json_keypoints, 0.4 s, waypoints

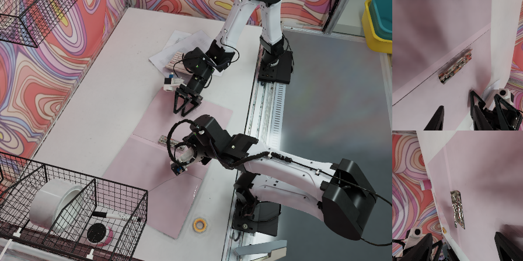R 288 66 54, 33 80 -51, -18 -48 -86, 76. L 221 195 81, 61 -34 -71, 62 -35 70, 35. Camera 101 560 810, 13 -49 -86, -97 -25 0
{"right": {"points": [249.2, -29.6, 115.5, 296.9, 88.9, 95.6, 279.6, 43.1, 13.1]}, "left": {"points": [146.9, 235.5, 166.7, 237.7, 185.3, 100.5, 203.5, 204.5, 61.9]}}

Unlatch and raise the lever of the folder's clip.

{"right": {"points": [244.1, -38.0, 104.1, 290.5, 79.9, 79.1, 269.9, 32.2, -1.3]}, "left": {"points": [146.9, 231.2, 153.2, 239.3, 182.6, 87.7, 204.0, 201.1, 48.3]}}
